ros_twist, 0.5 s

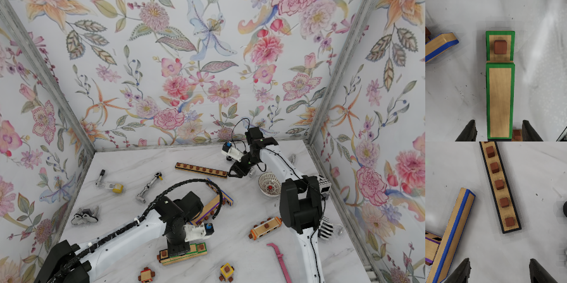R 516 -134 84, 21 52 -82, 83 -54 -13, 57. L 212 79 90, 0 -3 -100, -98 -19 1, 46. Camera -60 -28 866, 70 -3 -72, -6 -100 -2

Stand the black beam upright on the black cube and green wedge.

right_twist: {linear: {x: 0.027, y: 0.012, z: -0.018}, angular: {x: 0.09, y: -0.20, z: 0.22}}
right_gripper: {position: 0.058}
left_twist: {linear: {x: 0.000, y: 0.001, z: -0.001}, angular: {x: 0.00, y: 0.00, z: 0.00}}
left_gripper: {position: 0.047}
